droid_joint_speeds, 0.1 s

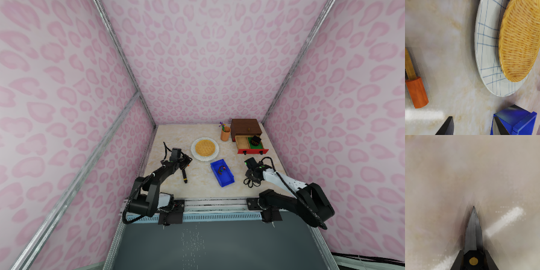R joints 21 64 24 -40 16 58, 176 -285 15, 24 -19 -95, -62 -78 0, 18. L joints -12 74 31 -8 22 -55, 289 179 75, 48 -48 -73, 39 -63 67, 34. Camera -134 87 887, 64 -1 -77, -2 -100 -1

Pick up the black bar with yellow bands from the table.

[0.00, 0.00, 0.00, 0.00, 0.00, 0.00, 0.92, -0.41, -0.41, 0.09, -0.73, -0.80, 0.06, 0.48]
